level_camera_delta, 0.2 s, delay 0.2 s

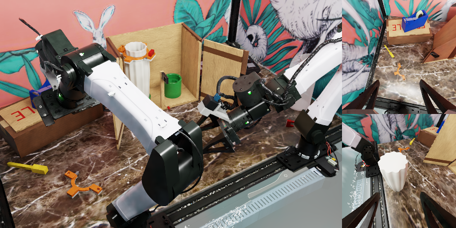R 86 656 718, -85 50 -18, -21 1 98, 85. L -255 516 668, -41 78 48, 77 1 64, 86. Camera 797, 0 62 78, 100 0 0

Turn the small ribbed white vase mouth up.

R495494498500499502501 L494504490499499498501
